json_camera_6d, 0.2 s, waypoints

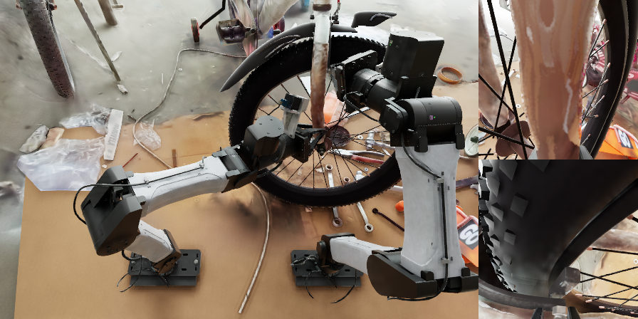R 203 -186 585, -27 -53 81, 29 76 59, 18. L 190 -70 680, 84 -37 39, 52 42 -74, 26. Camera 843, 2 -54 -84
{"right": {"position": [0.203, -0.186, 0.585], "rotation": [0.920, -0.388, 0.049, 0.287, 0.756, 0.588], "gripper": 0.018}, "left": {"position": [0.190, -0.070, 0.680], "rotation": [-0.110, -0.829, -0.548, 0.525, 0.420, -0.741], "gripper": 0.026}}

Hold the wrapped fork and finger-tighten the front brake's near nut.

{"right": {"position": [0.200, -0.185, 0.593], "rotation": [0.908, -0.418, 0.040, 0.320, 0.751, 0.578], "gripper": 0.017}, "left": {"position": [0.188, -0.079, 0.675], "rotation": [-0.135, -0.812, -0.568, 0.537, 0.422, -0.730], "gripper": 0.018}}
